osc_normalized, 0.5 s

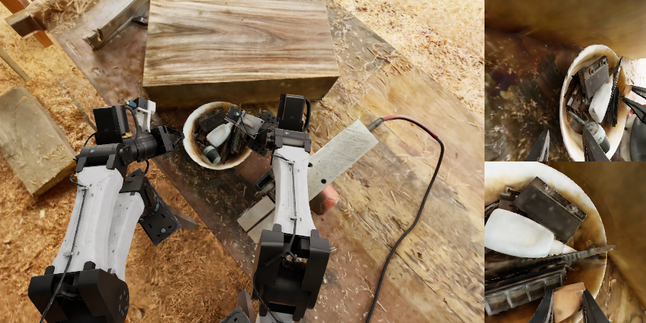R 346 218 72, -7 68 -73, 89 37 26, 29. L 173 314 81, 72 3 -69, 61 -48 63, 35. Camera 130 -3 748, 20 22 -95, 78 -63 2

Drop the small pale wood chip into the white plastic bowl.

[0.001, -0.002, -0.002, -0.005, 0.002, -0.002, 0.47, 0.000, 0.000, 0.000, 0.000, 0.000, 0.000, 0.27]
